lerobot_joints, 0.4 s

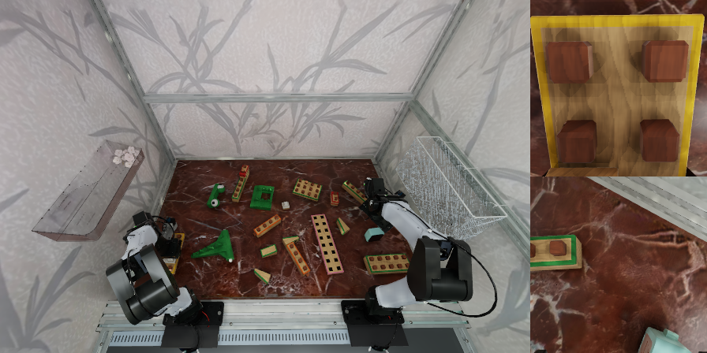R joints -3 86 56 -41 29 51, 316 -402 110, 28 -49 -83, -86 -50 1, 84. L joints 35 81 43 -46 4 36, 202 431 40, 13 0 -99, -1 -100 -1, 63. Camera -116 56 886, 64 0 -77, -1 -100 -1
{"right_j1.pos": -2.8, "right_j2.pos": 85.8, "right_j3.pos": 56.5, "right_j4.pos": -40.5, "right_j5.pos": 28.9, "right_j6.pos": 51.4, "right_grip.pos": 90, "left_j1.pos": 35.1, "left_j2.pos": 81.4, "left_j3.pos": 43.5, "left_j4.pos": -45.6, "left_j5.pos": 4.2, "left_j6.pos": 35.6, "left_grip.pos": 67}

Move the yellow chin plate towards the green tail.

{"right_j1.pos": -2.8, "right_j2.pos": 85.8, "right_j3.pos": 56.5, "right_j4.pos": -40.5, "right_j5.pos": 28.9, "right_j6.pos": 51.4, "right_grip.pos": 89, "left_j1.pos": 44.2, "left_j2.pos": 75.3, "left_j3.pos": 36.0, "left_j4.pos": -44.2, "left_j5.pos": 6.3, "left_j6.pos": 44.3, "left_grip.pos": 24}
